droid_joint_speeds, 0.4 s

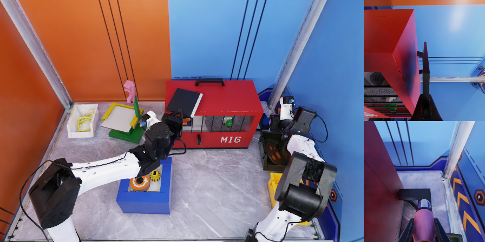R joints -26 101 68 2 -24 -13, 479 -469 189, 88 1 -47, 1 -100 -1, 27. L joints -51 103 70 33 -31 -89, 408 -55 298, 94 -33 0, 0 -1 100, 6. Camera -127 -58 873, 65 -1 -76, -1 -100 0

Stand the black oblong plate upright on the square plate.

[0.00, 0.00, 0.00, 0.00, 0.00, 0.00, 0.83, 0.00, 0.00, 0.00, 0.00, 0.00, 0.00, 1.00]
